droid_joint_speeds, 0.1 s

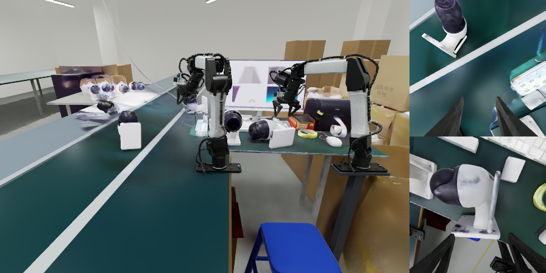R joints 43 105 98 -71 -1 24, 282 -40 168, 15 16 -97, 34 -94 -10, 88. L joints 21 90 92 -71 -25 -28, 295 504 231, 16 52 -84, 83 -53 -17, 53. Camera -857 344 489, 93 3 -37, 3 -100 0

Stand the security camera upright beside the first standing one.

[0.00, 0.00, 0.00, 0.00, 0.00, 0.00, 0.07, 0.53, 0.57, 0.45, 0.06, -0.15, -0.51, 0.43]
